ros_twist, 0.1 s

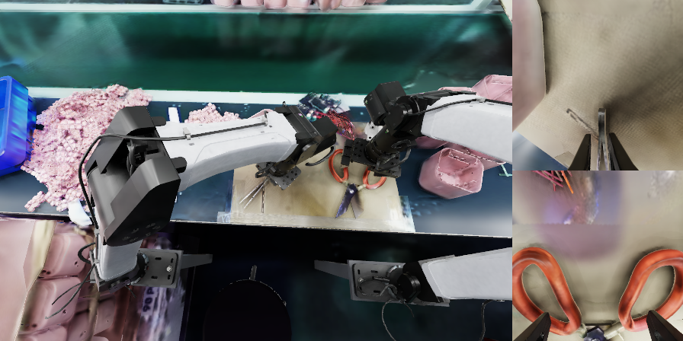R 275 -251 32, -1 0 -100, -25 -97 1, 86. L 249 -10 27, 11 16 -98, -66 -73 -20, 18. Camera 48 3 565, 36 5 -93, 5 -100 -3

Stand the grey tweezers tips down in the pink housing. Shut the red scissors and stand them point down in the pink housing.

right_twist: {linear: {x: 0.000, y: 0.000, z: -0.031}, angular: {x: 0.01, y: -0.03, z: 0.00}}
right_gripper: {position: 0.085}
left_twist: {linear: {x: 0.003, y: 0.006, z: -0.022}, angular: {x: 0.00, y: 0.00, z: 0.00}}
left_gripper: {position: 0.017}
